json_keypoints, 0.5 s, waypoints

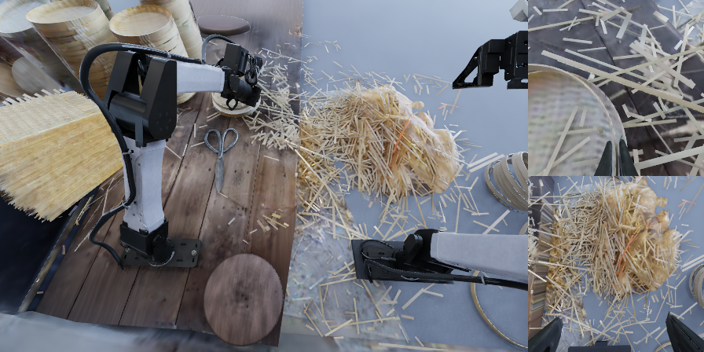R 274 -359 321, 50 -2 -86, -1 -100 1, 92. L 543 101 53, 59 -31 -75, -48 -88 -1, 5. Camera -68 20 573, 48 5 -88, 5 -100 -3
{"right": {"points": [213.7, -356.7, 424.9, 274.8, -302.9, 320.5, 273.1, -414.7, 321.8]}, "left": {"points": [473.1, 138.9, 143.1, 537.3, 90.3, 53.3, 549.3, 112.1, 53.5]}}

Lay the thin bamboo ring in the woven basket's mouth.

{"right": {"points": [213.7, -356.6, 425.1, 274.9, -302.9, 320.8, 273.2, -414.7, 322.1]}, "left": {"points": [472.5, 136.6, 135.6, 537.8, 89.9, 45.8, 547.4, 107.5, 45.9]}}
